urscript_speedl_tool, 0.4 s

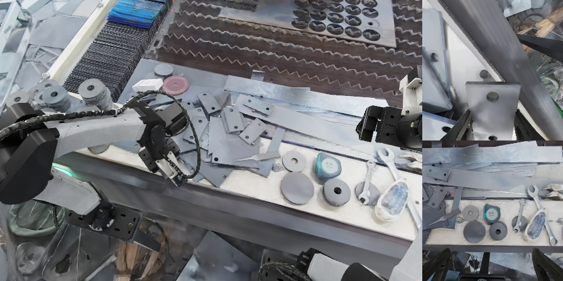R 352 449 256, 11 89 44, 97 0 -26, 93. L -142 721 304, 0 100 0, -78 0 -62, 49. Camera 753, 0 88 47, 100 0 0

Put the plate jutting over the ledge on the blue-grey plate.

speedl(in_tool([0.000, 0.000, 0.000, 0.00, 0.00, 0.00]), a=5) # right
rq_move(0) # right
speedl(in_tool([-0.243, 0.031, -0.067, 0.00, -0.02, -1.18]), a=5) # left
rq_move(172) # left
